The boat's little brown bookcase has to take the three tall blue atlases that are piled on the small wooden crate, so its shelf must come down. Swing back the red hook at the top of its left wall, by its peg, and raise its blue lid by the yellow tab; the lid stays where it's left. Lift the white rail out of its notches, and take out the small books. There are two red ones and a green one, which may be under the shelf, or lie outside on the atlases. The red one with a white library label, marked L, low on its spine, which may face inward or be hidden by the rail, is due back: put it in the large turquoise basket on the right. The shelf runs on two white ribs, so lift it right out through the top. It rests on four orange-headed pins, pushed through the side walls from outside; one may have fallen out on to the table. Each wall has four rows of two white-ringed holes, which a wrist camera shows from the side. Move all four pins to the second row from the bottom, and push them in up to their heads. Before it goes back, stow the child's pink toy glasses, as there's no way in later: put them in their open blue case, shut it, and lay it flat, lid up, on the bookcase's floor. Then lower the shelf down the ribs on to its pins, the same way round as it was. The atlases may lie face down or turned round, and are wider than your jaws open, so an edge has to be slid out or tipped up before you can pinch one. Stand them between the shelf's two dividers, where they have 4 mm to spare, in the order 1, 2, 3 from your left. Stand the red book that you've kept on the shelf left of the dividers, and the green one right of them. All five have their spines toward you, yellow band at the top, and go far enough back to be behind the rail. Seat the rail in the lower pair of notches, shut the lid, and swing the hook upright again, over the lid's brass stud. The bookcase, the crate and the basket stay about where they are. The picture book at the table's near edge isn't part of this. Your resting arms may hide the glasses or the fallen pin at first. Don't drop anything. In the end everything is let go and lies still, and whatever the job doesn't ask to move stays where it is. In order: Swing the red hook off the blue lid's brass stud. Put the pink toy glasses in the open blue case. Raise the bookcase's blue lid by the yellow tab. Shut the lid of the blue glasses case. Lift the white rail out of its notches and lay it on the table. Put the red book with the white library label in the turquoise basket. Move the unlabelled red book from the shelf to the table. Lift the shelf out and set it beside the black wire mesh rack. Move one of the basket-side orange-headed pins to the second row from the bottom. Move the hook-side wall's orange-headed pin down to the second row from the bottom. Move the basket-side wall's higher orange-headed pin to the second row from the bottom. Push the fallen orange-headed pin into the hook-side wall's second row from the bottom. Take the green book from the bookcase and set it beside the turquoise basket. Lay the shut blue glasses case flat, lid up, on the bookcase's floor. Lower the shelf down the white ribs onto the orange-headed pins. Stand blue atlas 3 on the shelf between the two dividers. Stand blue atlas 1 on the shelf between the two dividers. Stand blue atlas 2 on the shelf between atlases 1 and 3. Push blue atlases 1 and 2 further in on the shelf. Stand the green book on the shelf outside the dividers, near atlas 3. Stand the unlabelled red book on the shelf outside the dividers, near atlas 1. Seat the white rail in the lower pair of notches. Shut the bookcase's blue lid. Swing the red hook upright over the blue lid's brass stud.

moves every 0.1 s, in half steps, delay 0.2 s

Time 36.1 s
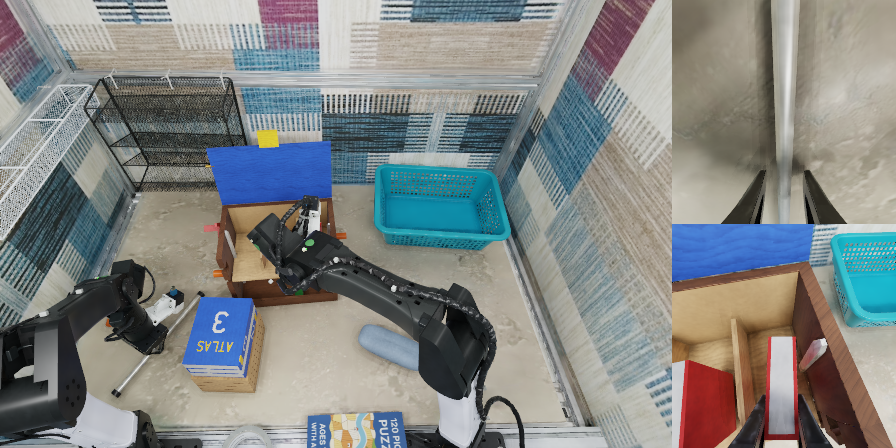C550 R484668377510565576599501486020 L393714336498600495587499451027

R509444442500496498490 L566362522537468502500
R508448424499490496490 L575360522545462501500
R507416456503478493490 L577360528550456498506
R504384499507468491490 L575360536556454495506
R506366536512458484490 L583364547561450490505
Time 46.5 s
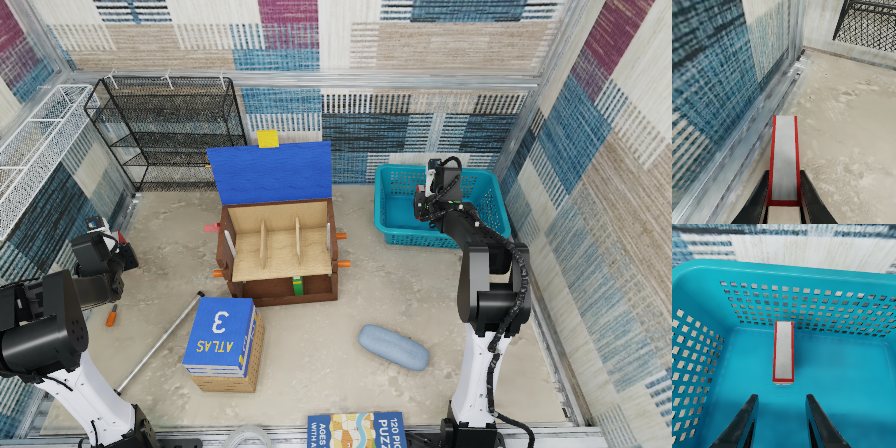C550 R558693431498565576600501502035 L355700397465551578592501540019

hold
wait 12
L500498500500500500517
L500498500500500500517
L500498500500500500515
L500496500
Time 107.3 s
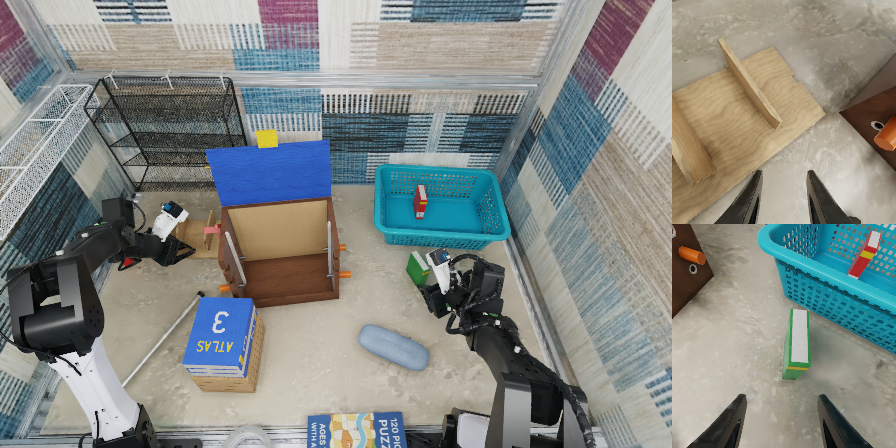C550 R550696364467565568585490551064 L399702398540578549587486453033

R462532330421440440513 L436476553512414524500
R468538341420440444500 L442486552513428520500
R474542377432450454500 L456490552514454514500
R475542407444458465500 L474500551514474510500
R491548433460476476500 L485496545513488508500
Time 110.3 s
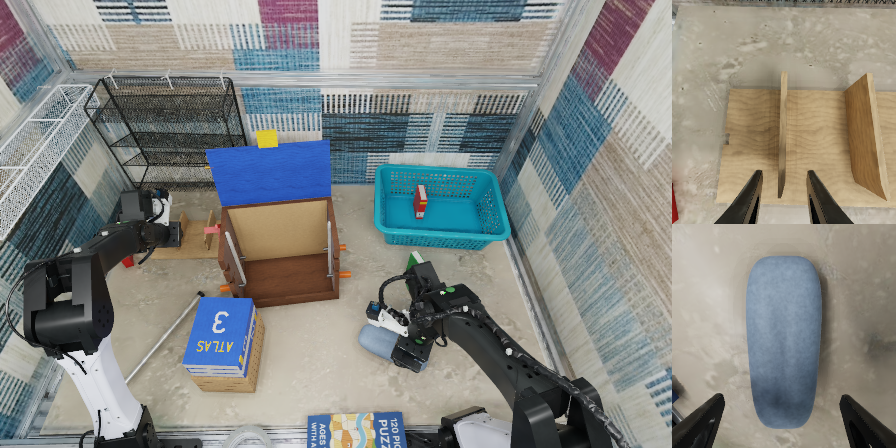C550 R536705331481598508543501590087 L388703410498579561600501502033

L500502498
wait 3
R490524514504500501500
R480550528509500503500
R483566517504500501500
R485566508498500500500
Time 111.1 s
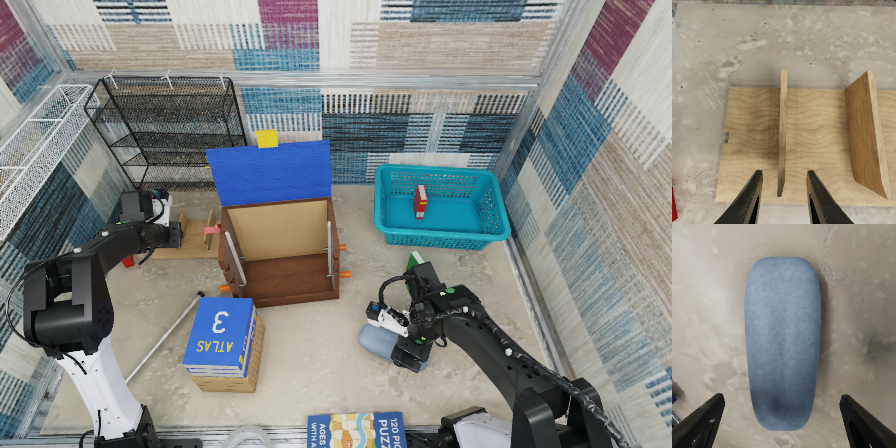C550 R535709331481598508542501591087 L388703410498579561600501502033

R489536510
R492516513
R492502513504504501460
R493502509502504500460
R497504505500504500460
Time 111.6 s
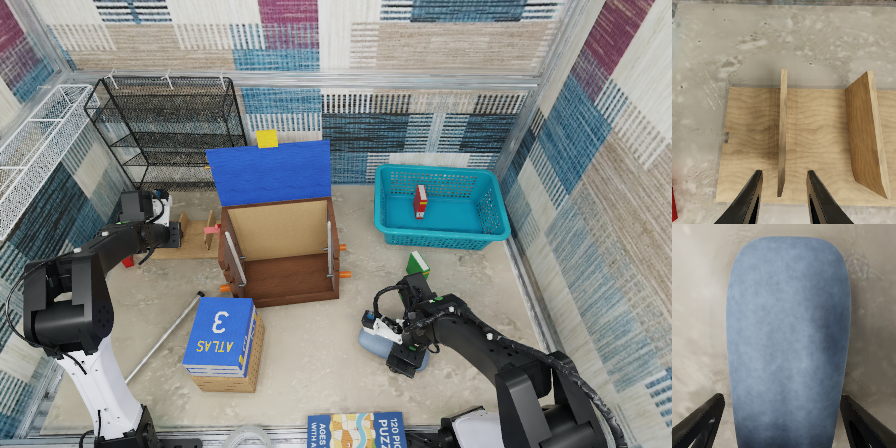C550 R534715332481598507541501591069 L388703410498579561600501502033

R497504505500504500460
R499502504500504500460
R499502504500502500460
R499470504502504500490
R499436506502506498490
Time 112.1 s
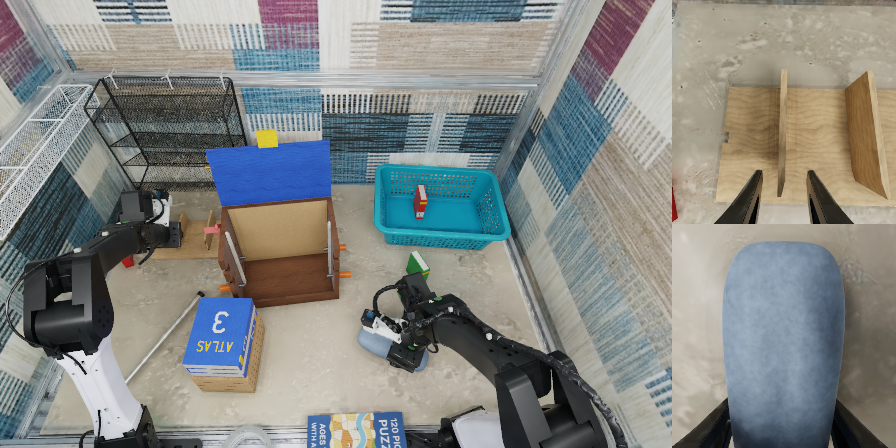C550 R534715332481598508543501590066 L388703410498579561600501502033

R458420527508504497490
R415414550515502495490
R376434559517498495490
R364454559515498493490
R362466561515500493490
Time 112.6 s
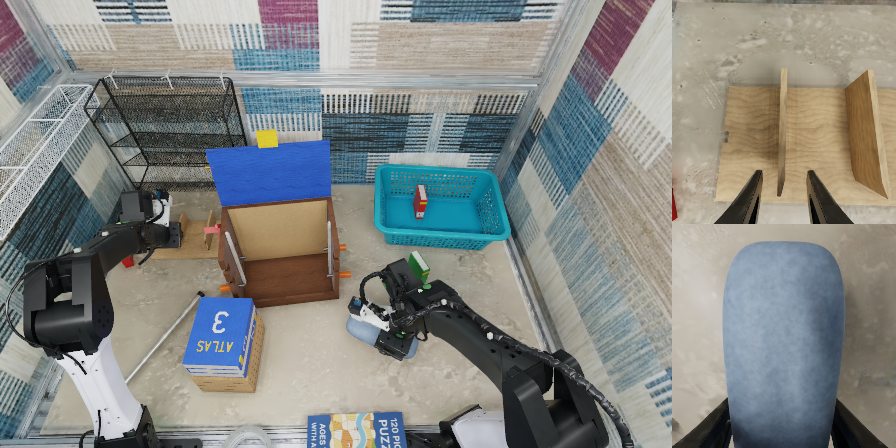C550 R518704339482598513538494592066 L388703410498580561600501502033

R361466565519502495490
R358464572522502498490
R358464574522500500490
R366464585519494503490
R373466594515488506490
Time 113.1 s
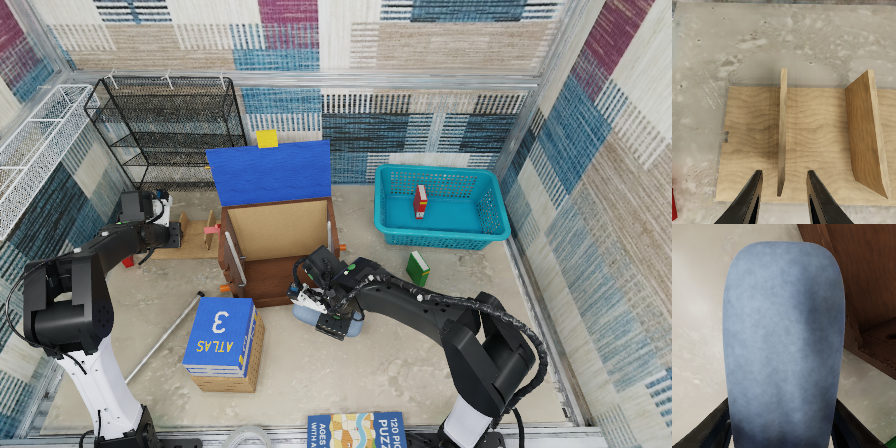C550 R490702348484597519532487594066 L388703410498580561600501502033

R406472621513474504490
R433480638512460502490
R470492628513446494490
R500500611512440486490
R509504565510448484490
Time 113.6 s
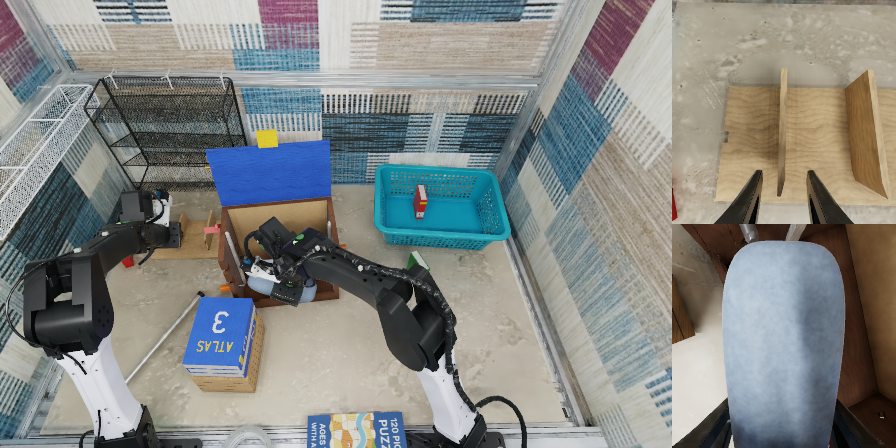C550 R468701372478594524519480596066 L388703410498580561600501502033

R501504530504460489490
R497496507503474493490
R494486501502482498490
R494480503502488502490
R495478505503492504490
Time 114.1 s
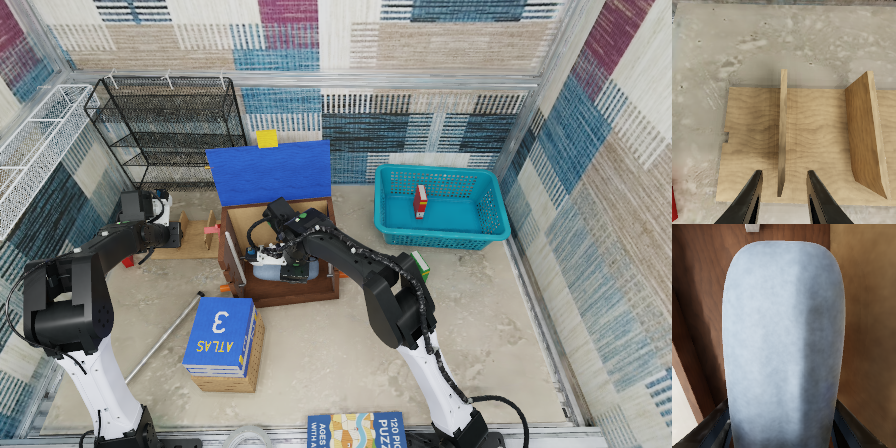C550 R470705381481596521499478598066 L388703410498579561600501502033

R495480505503494504490
R495480505503494504490
R497482505
R499486504
R500492502
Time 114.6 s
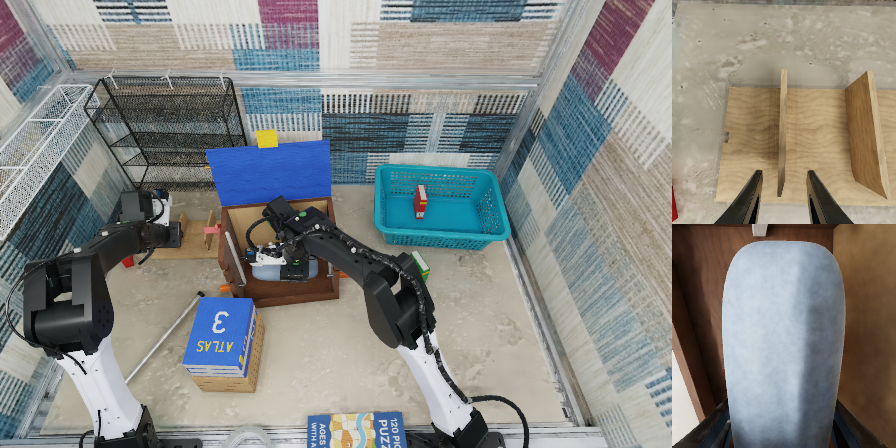C550 R469703381479595521496477597066 L388703410498579561600501502033

R500492502
R500494502
R500494502
R500496502
R500496500
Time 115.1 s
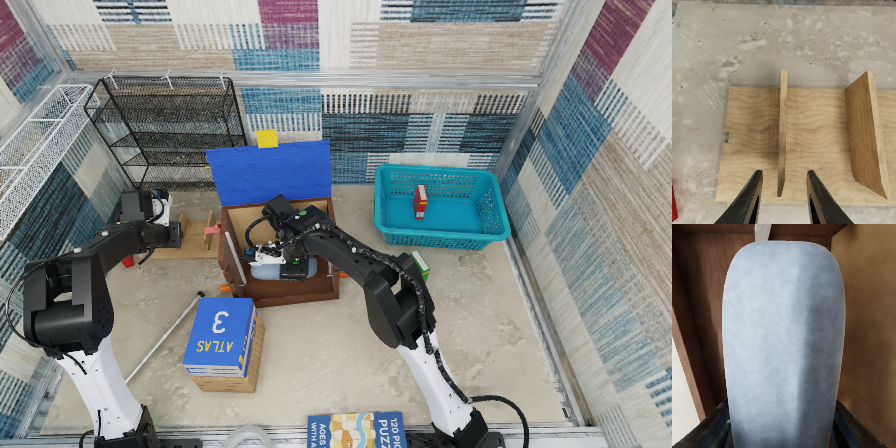C550 R469703381479595521495477597066 L388703410498579561600501502033

R500496500
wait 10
R501524508502502500490
R501552516
R499554516
R495546517
R495534517
R500534512
R503536508
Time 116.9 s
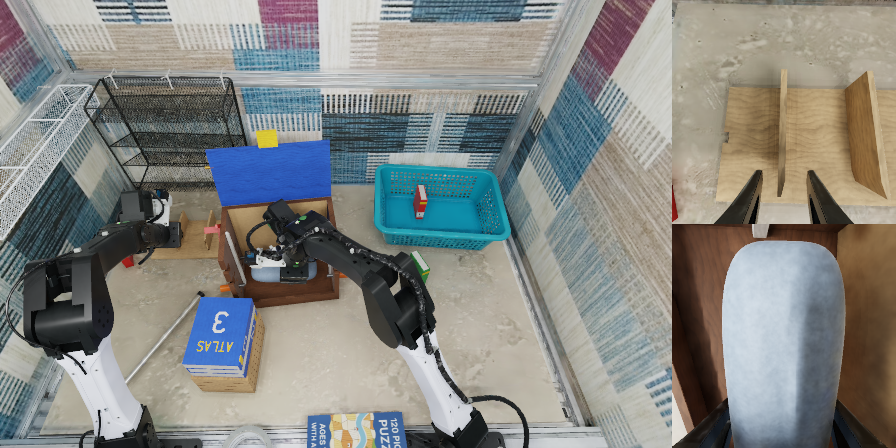C550 R468706382477595523495475597066 L388703410498579561600501502033

R507538505
R505536505
R505536505
R505534505
R505528503
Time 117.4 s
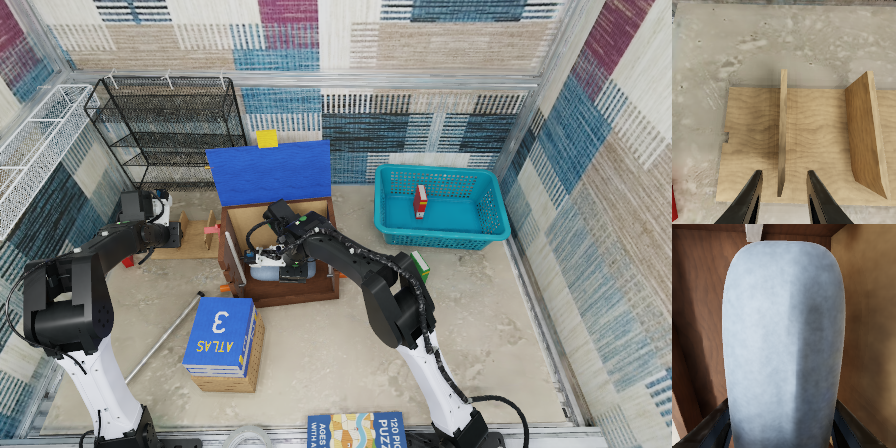C550 R468707383477594523495475597066 L388703410498579561600501502033

R502514502
hold
hold
hold
hold
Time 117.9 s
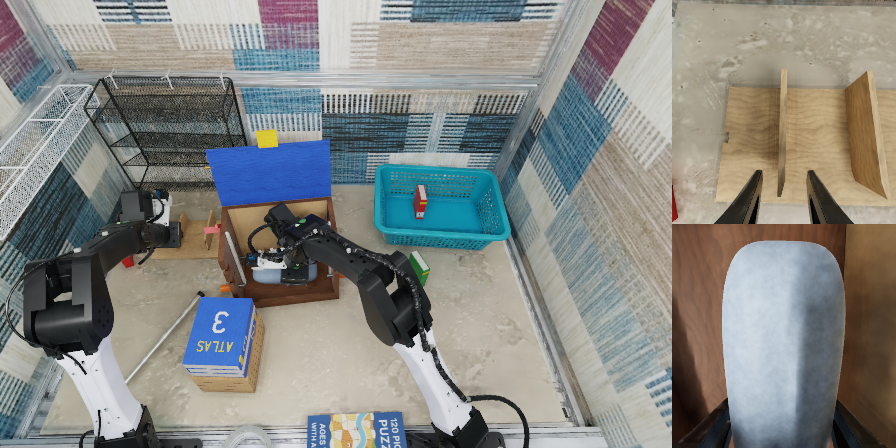C550 R469711383479595522496477597066 L388703410498579561600501502033

R500498500502500500514 L496512515
R500498498502500500514 L495522531502502500500
R500498498502500500513 L495540541
R501500496 L497568541
R503460493502498502500 L501580528492500499500
R503422493505498507500 L501572520494500499500
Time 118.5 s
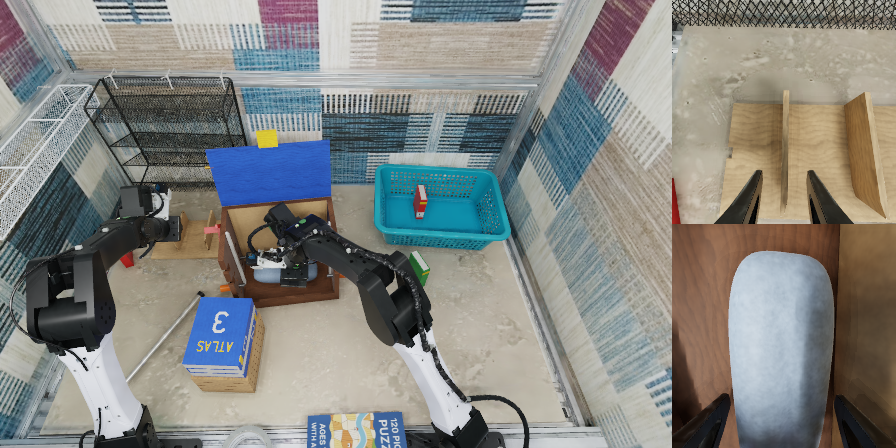C550 R468711384479595523496475597079 L387705416498578562600501502033

R496388472518490521500 L500546514
R488356453530484536500 L502528512
R490342416553472550490 L502522512500502500466
R479338398573464563490 L504522510500502500467
R475358372591460558486 L503524506498502500488
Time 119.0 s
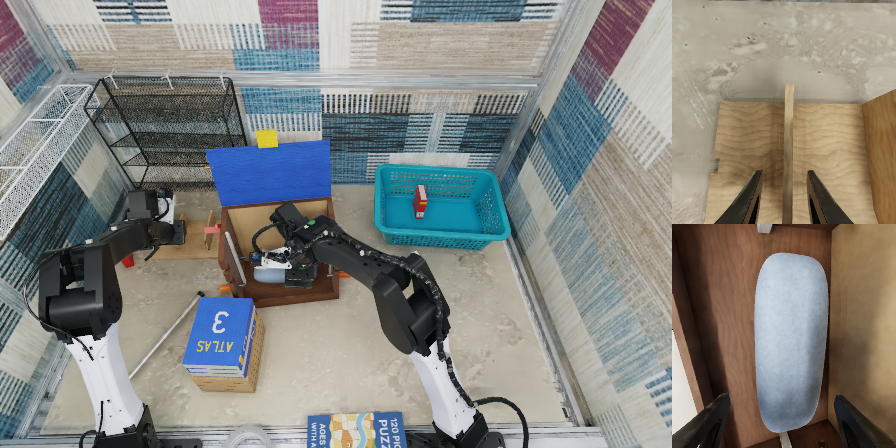C550 R473698376470590531495466594075 L387709417498579561600501502012

R467366372604460554491 L502522500498500500494
R467372372615466548489 L502522500498500500494
R473372373619476547493 L502522500498500500494
R481372369616484552500 L504496485491498497494
R490370364611490559500 L506472473485498494494
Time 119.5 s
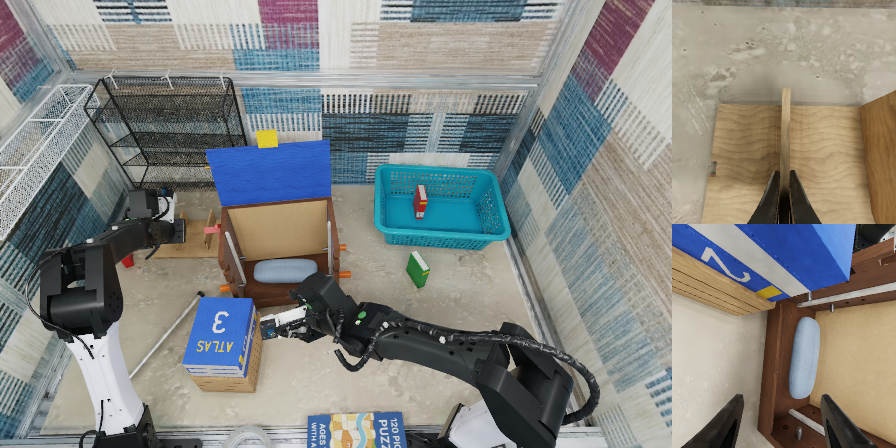C550 R473687338435552556481418554055 L387709418499579562600501502006

R484400379594490552500 L492436440473488486494
R481426394576490542500 L477402410464478476494
R470452450549496528500 L471364385462462466494
R463470498525502518500 L469330369465448459494
R474456525511508520500 L476306366471442460494
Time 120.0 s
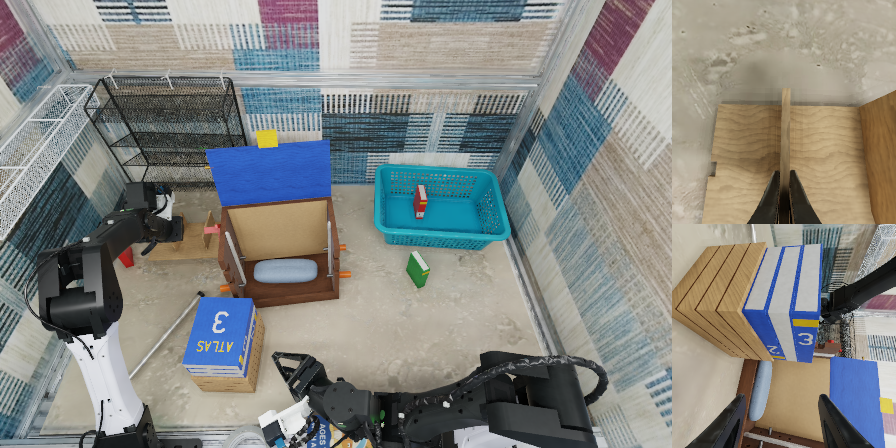C550 R468686313419518556484402509055 L386704412500587549599495508006

R481452519506506521500 L492304365476442463494
R487454508503502520500 L511320358477456471494
R491462506503502516500 L520338347476468480494
R491466506502502514500 L529352339479490493494
R491466506502502514500 L534356336483506507494
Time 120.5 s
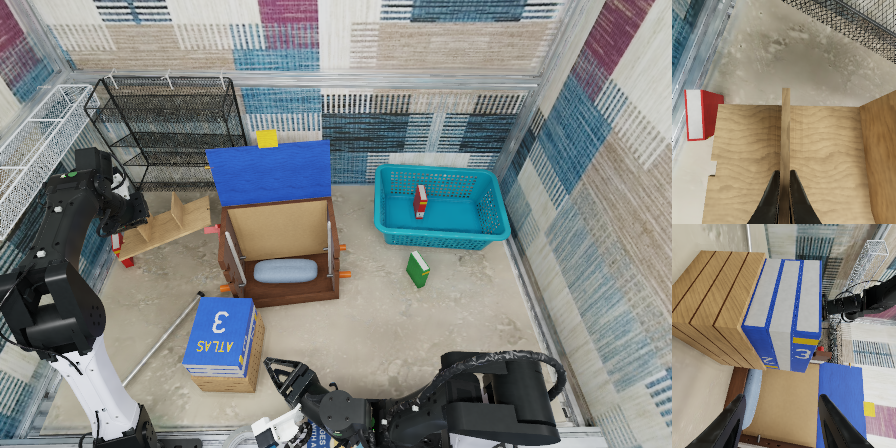C550 R466685315420514559487401506055 L381673396501592540591483538006

R493470505502502512500 L547360338491520518494
R497482505501502508500 L560364344496528527494
R498492502 L592380378505526530494
L615394412511520531494
L631430456513510528494
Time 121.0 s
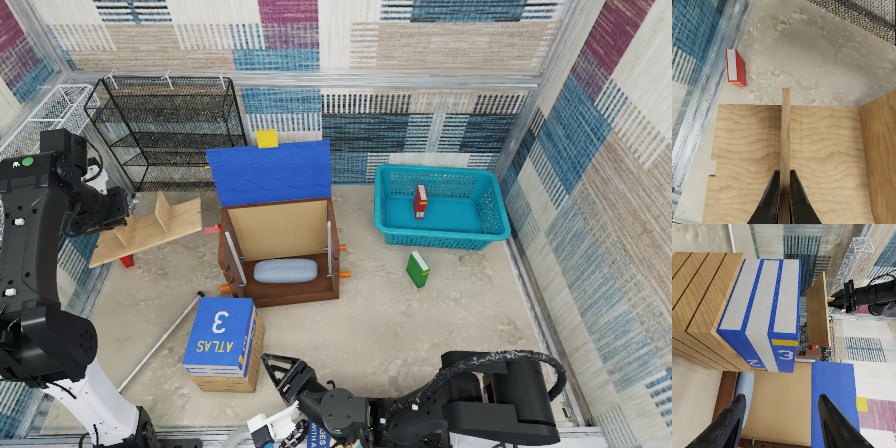C550 R465680316420508560494400505055 L390649375495592538595493530006

R500504500 L630458487512500526494
R500506500 L622478502514492526494
L615486512519490527494
L612496516519490529494
L611496520523490529494
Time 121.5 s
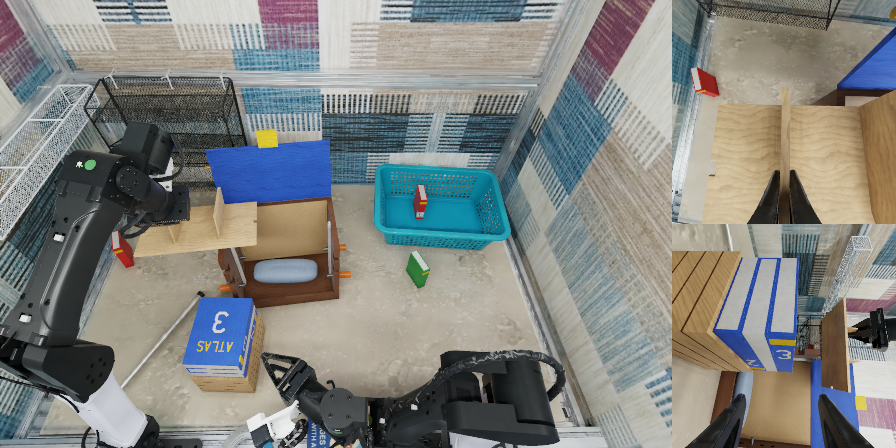C550 R465680316420508560493400505055 L425642375488588547599507513006

L601492524526492524494
L590492520528494520494
L551502514521492515494
L524512510516492512494
L492512503511490508494
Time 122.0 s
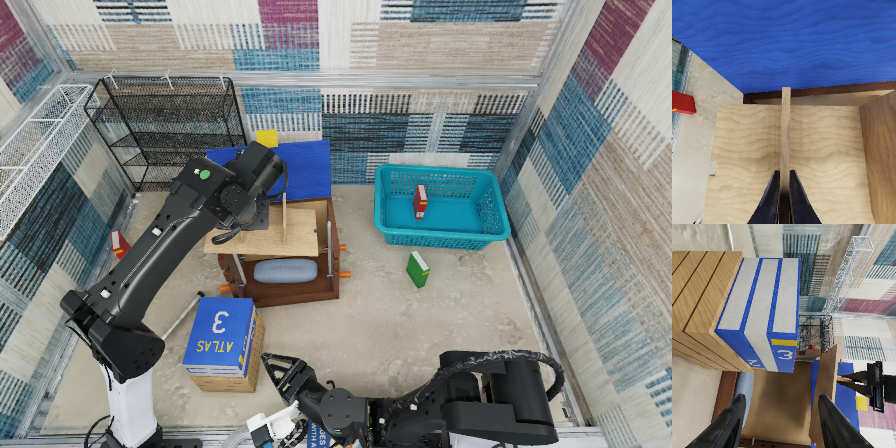C550 R465680316420508560493400505055 L456650380481581556598519506006

L476516500507490507494
L471498497507490505494
L471474495511492502494
L470462491510492500494
L468462491510492500494
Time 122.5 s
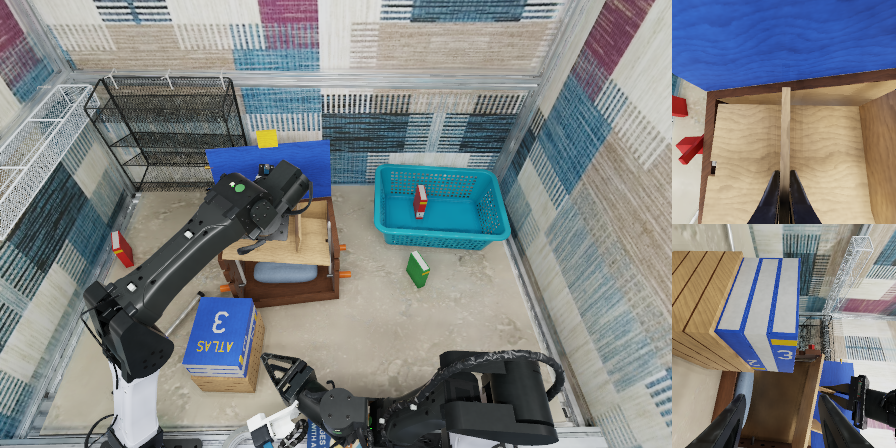C550 R465680316420508560493400505055 L457657381478581555597522507006

L468462491510492500494
L470462491510492500494
L472464488510494500494
L476468490508494501494
L483480493
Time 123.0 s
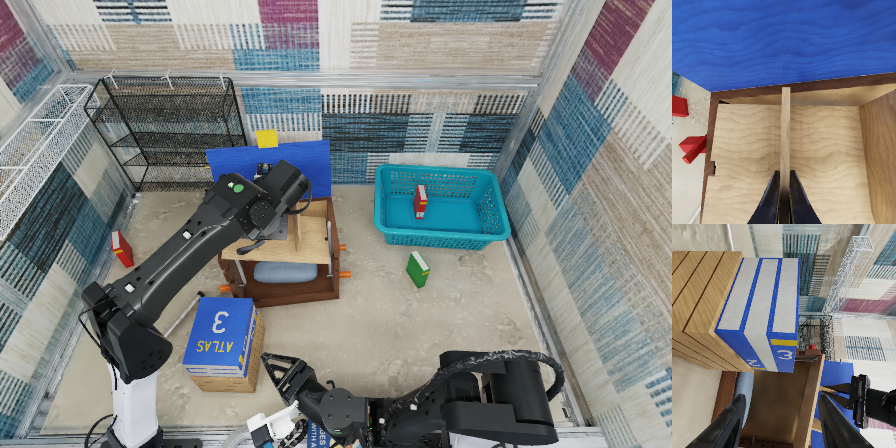C550 R465680316420508560493400505055 L456655380477579557597521509006

L492496499
L496506501
L498508500
L498508500
L500508502
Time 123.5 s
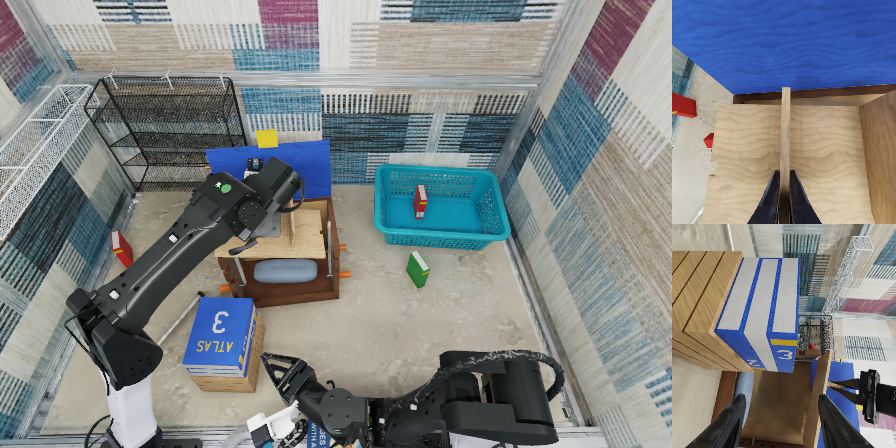C550 R465680316420508560493400505055 L454651379476577559597521512006

L500506502
L502506502
L502506502
L503506504
L505506503
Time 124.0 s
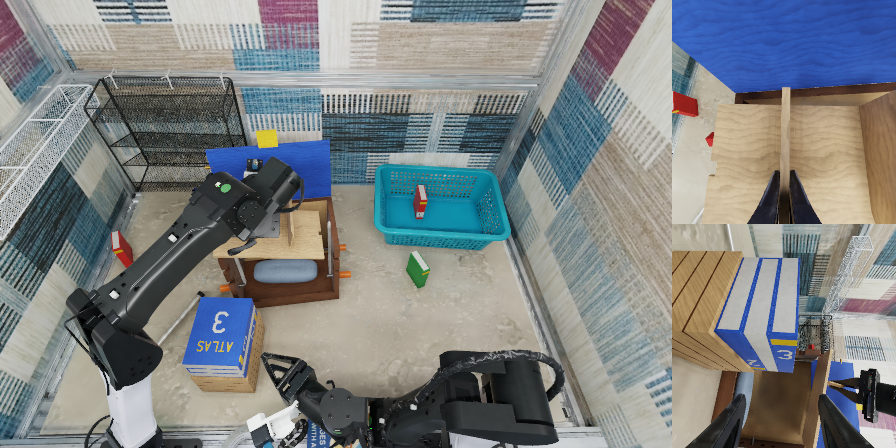C550 R465680316420508560493400505055 L453651379476577559597521512006

L503506504
L502506502
L502504500
L502504500
L502506500
L502506500
L514504500494502503494
L526502498493502507494
L539502504496502503494
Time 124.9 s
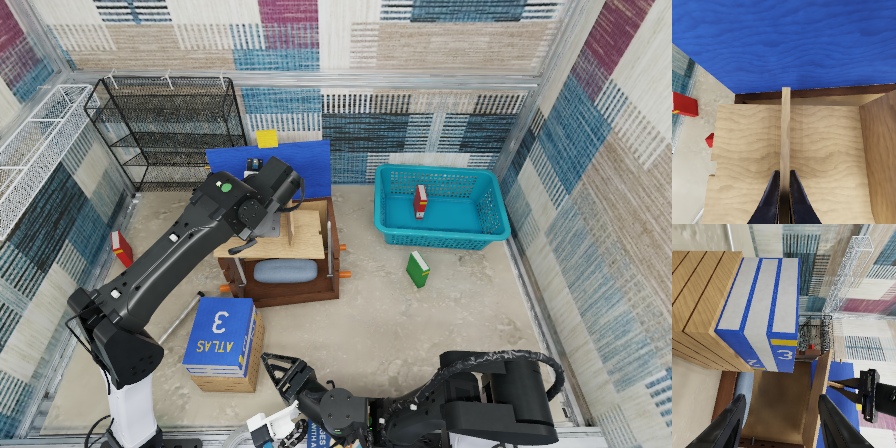C550 R465680316420508560493400505055 L454652380475577558597522512006

L539502502500502500494
L533510501
L529518505
L515514508503504495494
L502504510503504493494
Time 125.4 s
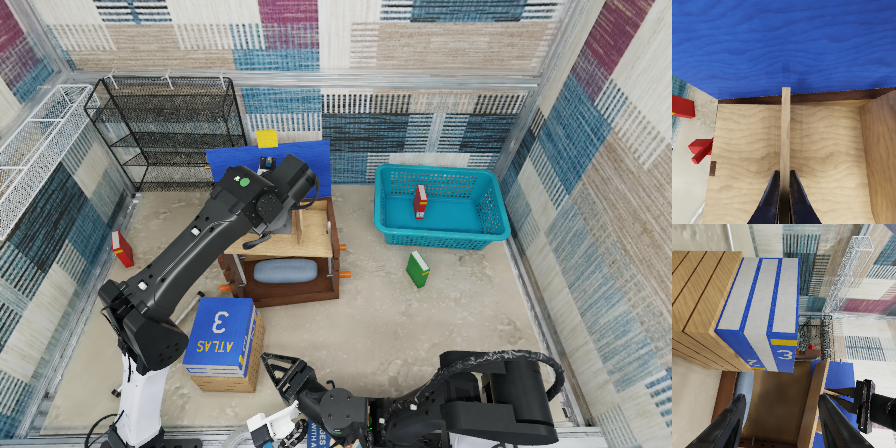C550 R465680316420508560493400505055 L459654383474578557596524511006

L504500512505504491494
L510486513508506487494
L512488514511504482494
L515492516513504478494
L512498514513502469494
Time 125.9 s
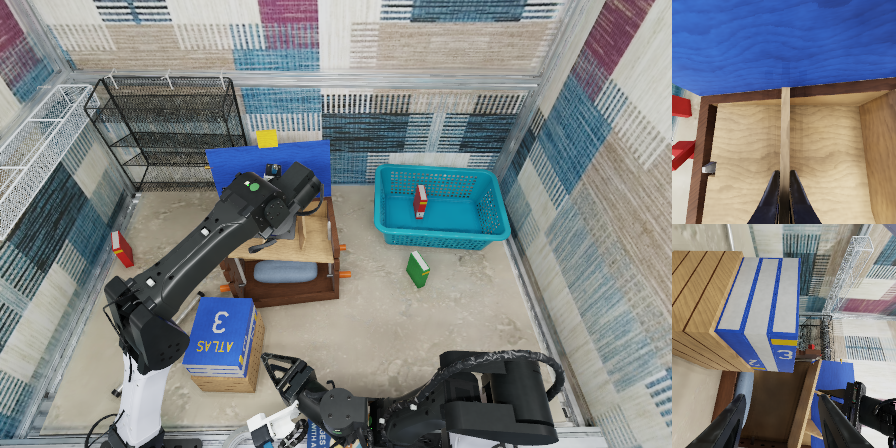C550 R465680316420508560493400505055 L459660383473579555596526510006

L514500510516500463494
L511502506516500459494
L511496502515502457494
L502488498514502463494
L493482493513502469494
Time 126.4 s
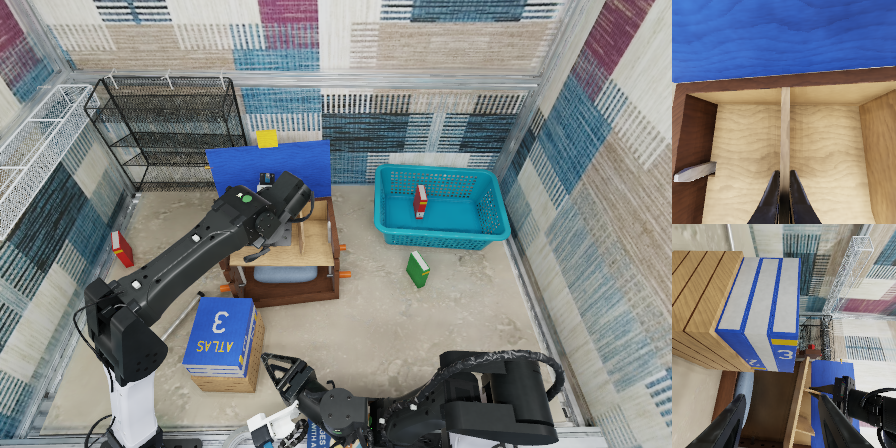C550 R465680316420508560493400505055 L457666382481581556598515511006

L499472494514502475494
L501468496511502480494
L504470497508502487494
L504470497508502489494
L503470495508502489494
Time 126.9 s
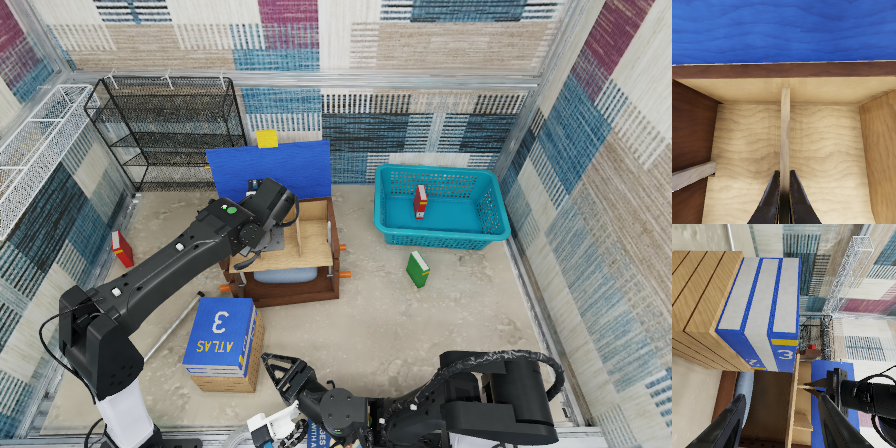C550 R465680316420508560493400505055 L456668382488581558599506512006

L503470495508502489494
L504472497507502491494
L506478497505502493494
L506490499
L506498499
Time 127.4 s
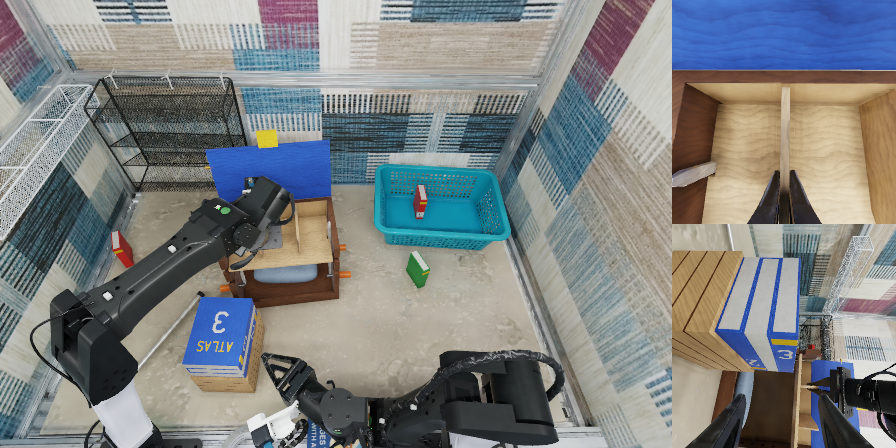C550 R465680316420508560493400505055 L456665382491579560599502512006

L504500499
L504500499
L504500499
L504500499
L504500499
L504500499
hold
L507516507503500495494
L512532512509500492494
L510562513509500494494
L512580514509500494494
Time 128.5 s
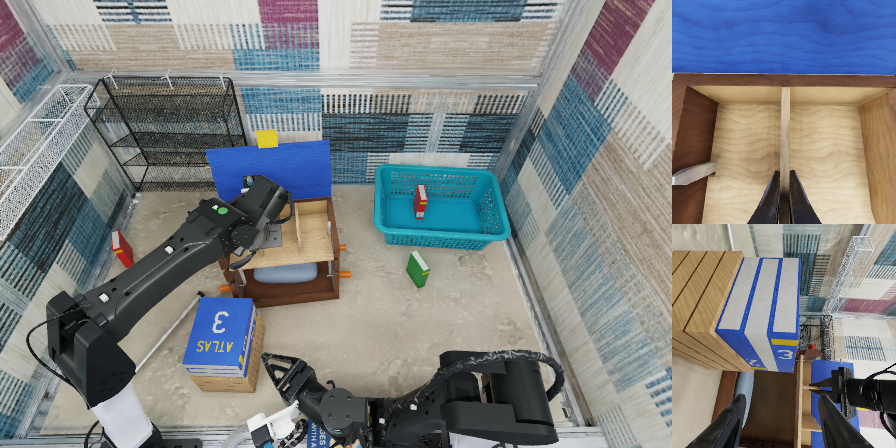C550 R465680316420508560493400505055 L456666382493579561599500512006

L510608513502500502494
L510626511499500504494
L505612507497500505494
L503606504495500507494
L500572502497500505494
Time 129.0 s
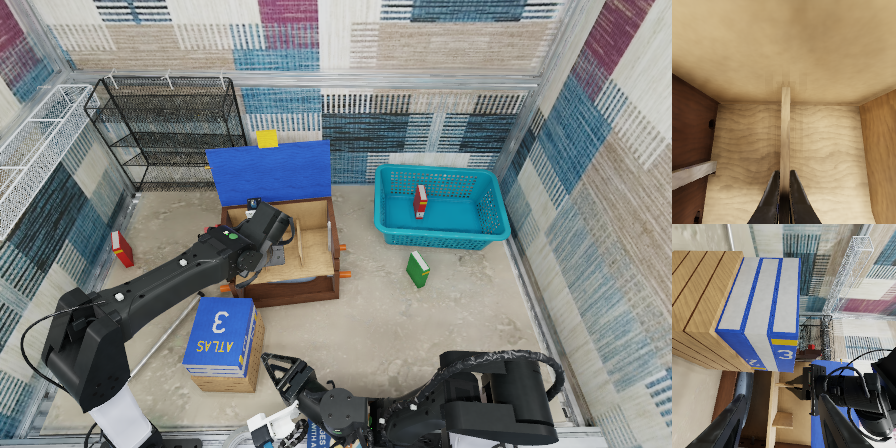C550 R465680316420508560493400505055 L456685382493579561599499513006

L496546501
L496530501
L496526501
L498526500
L498526500
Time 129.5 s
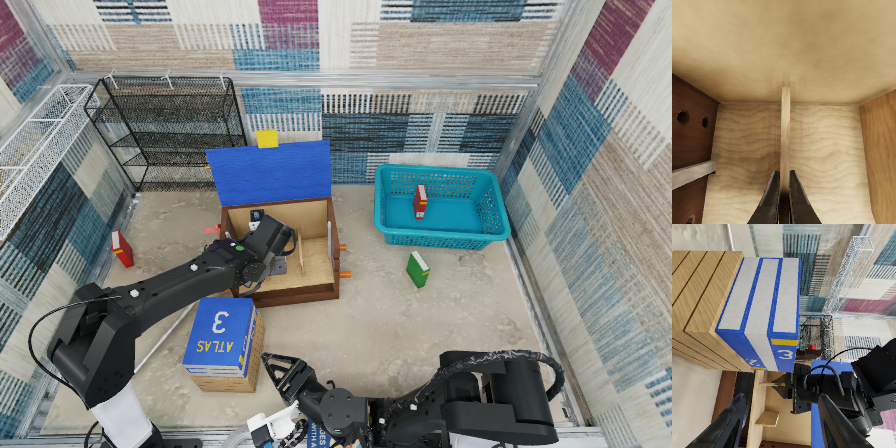C550 R465680316420508560493400505055 L456690382493579561599499513006

L498526500
L496524501
L496522501
L498516500
L498508498
L498508498
L497508496
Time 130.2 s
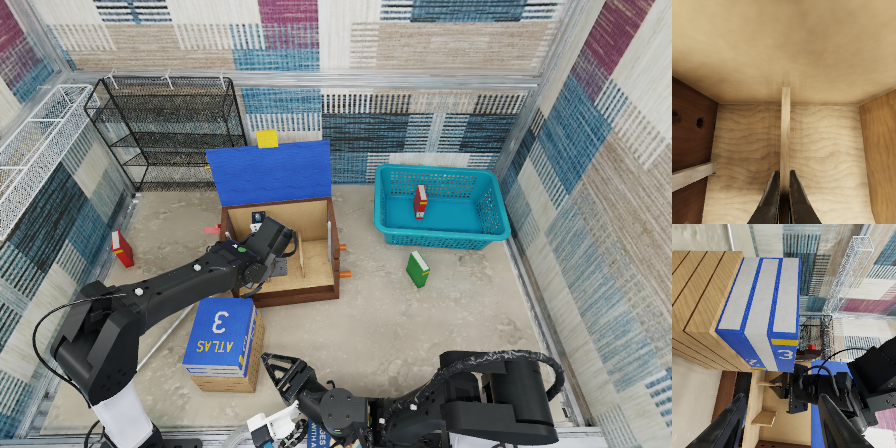C550 R465680316420508560493400505055 L456692382493579561599500512006

L497508496
L497508496
L497508496
L497508496
L497506496498500502528
L498506498498500502528
L497506496498500500520
L497494496
L498488498
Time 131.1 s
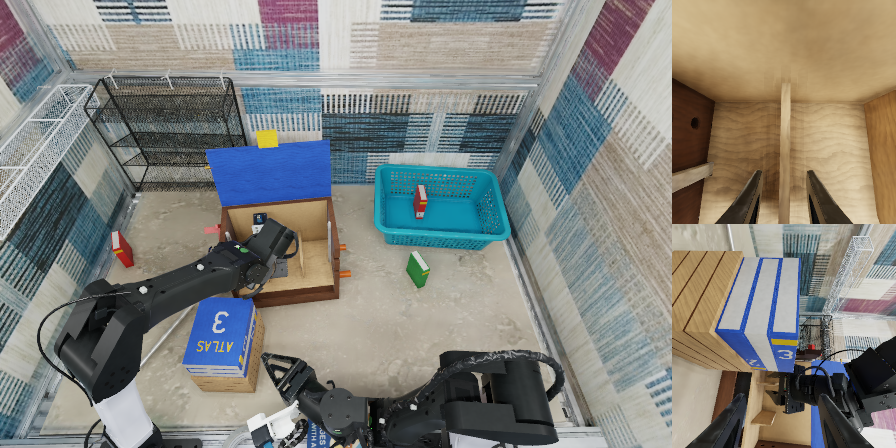C550 R465680316420508560493400505055 L456694382491580560599502512032

L500486500
L503462479500502500500
L505440457498506502500
L504418426492526511500
L503400406487546518500
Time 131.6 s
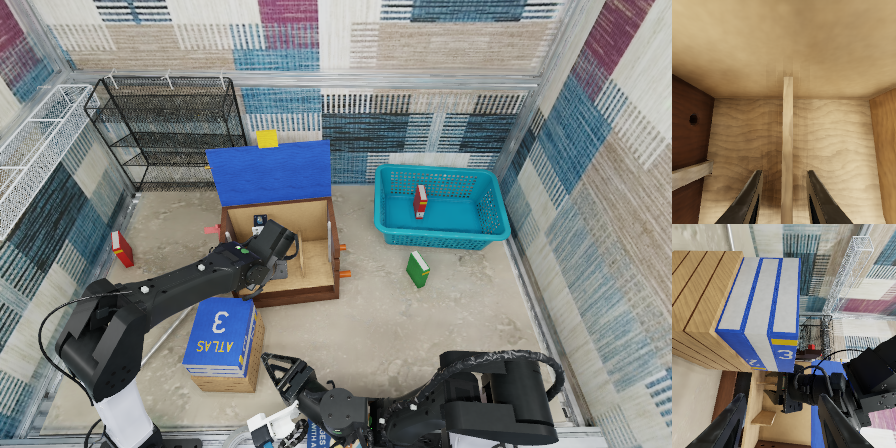C550 R465680316420508560493400505055 L456692378491581558599503510032

L492400390478574528512
L484410377471596535512
L467426374467610536515
L457436373467618534509
L442448382468624529514
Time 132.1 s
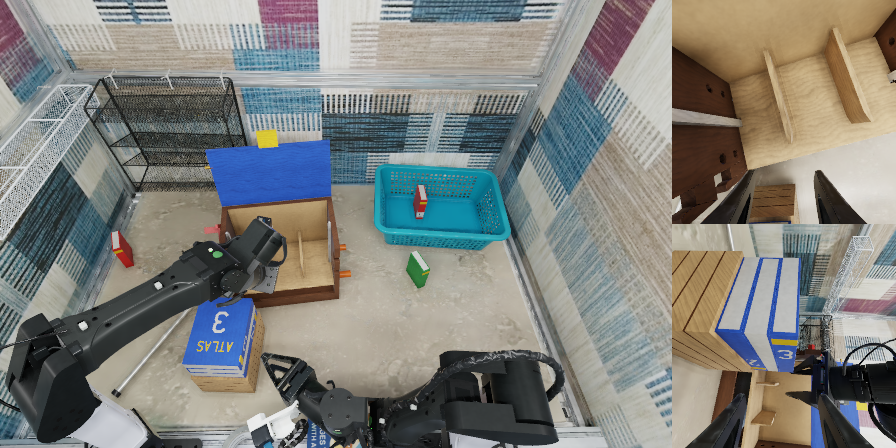C550 R465680316420508560493400505055 L455676361503586552594515470048

L427456390472628525509
L411470401475630520512
L405480404476632516508
L403500414477626510505
L406516420478620502500
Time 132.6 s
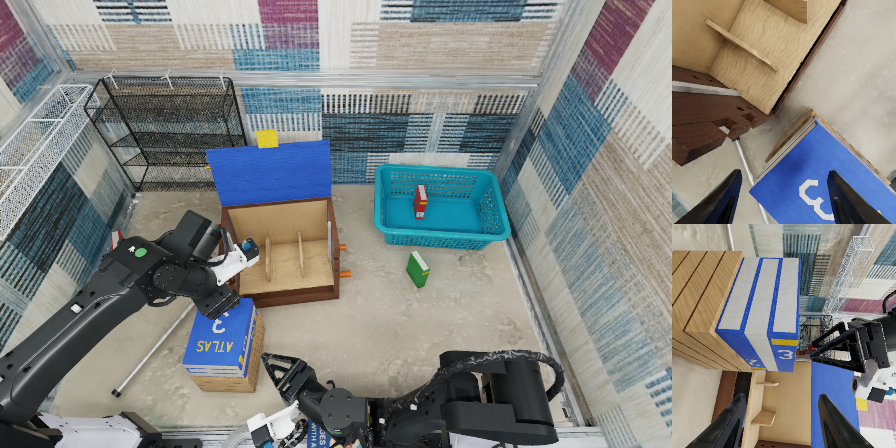C550 R465680316420508560493400505055 L435668344518595527546516413069

L427538427481602493500
L448558431480586489500
L476560439480562487500
L490546453482540487500
L501524469488522488500
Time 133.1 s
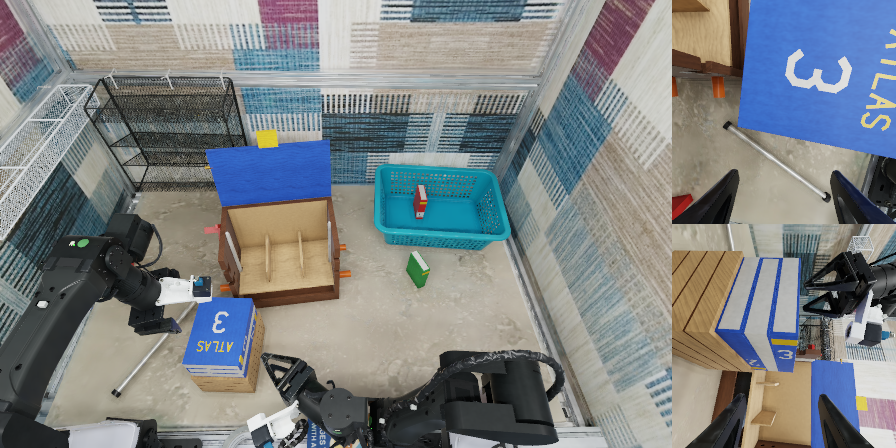C550 R465680316420508560493400505054 L419676335524597507505506400069

L509510478490514489500
L512502484492508489500
L512500486492506489500
L512500488492504489500
L512500488492502491500
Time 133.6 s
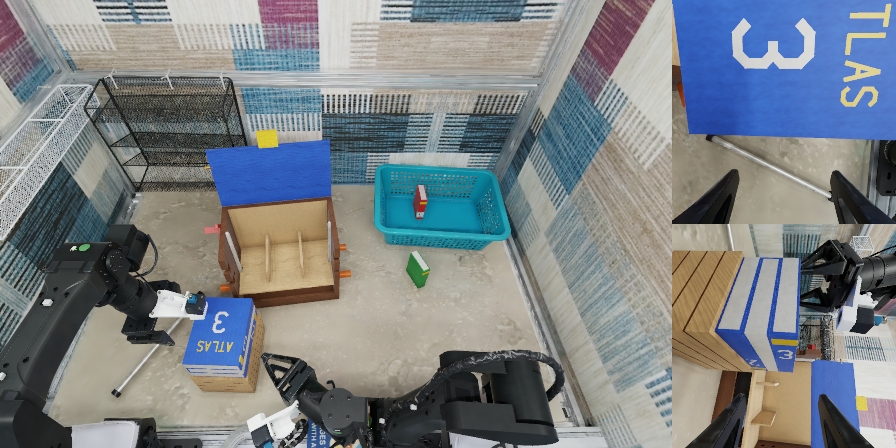C550 R465680316420508560493400505054 L418679333526597503496504400069

L510500488493502493500
L506500487493500495500
L504500489495500497500
L501500494
L501500496
